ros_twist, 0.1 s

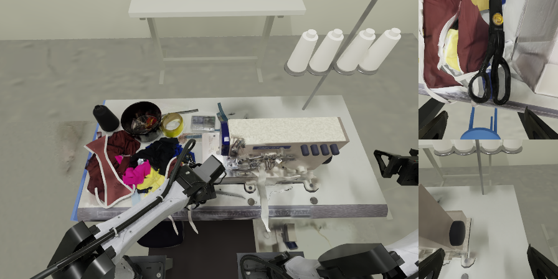R 272 -514 312, 84 -1 -54, -2 -100 -2, 92. L 238 28 92, 19 4 -98, 19 -98 -1, 88. Camera 57 -20 816, 47 -1 -88, -3 -100 0

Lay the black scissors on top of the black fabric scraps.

right_twist: {linear: {x: 0.000, y: 0.000, z: 0.000}, angular: {x: 0.00, y: 0.00, z: 0.00}}
right_gripper: {position: 0.092}
left_twist: {linear: {x: -0.003, y: -0.004, z: -0.002}, angular: {x: 0.00, y: 0.00, z: 0.00}}
left_gripper: {position: 0.087}
